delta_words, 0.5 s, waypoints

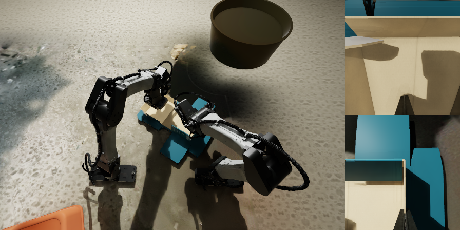R 123 761 378, 23 88 42, 83 5 -55, 1. L -78 803 502, 5 100 5, 83 -1 -55, 0. Camera 842, 0 87 50, 100 0 0

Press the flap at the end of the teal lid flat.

R right 6 down 3 near 7 tipnear 2 tipright 1 close 1 L right 2 up 20 away 5 tipaway 2 cw 1 tipright 1
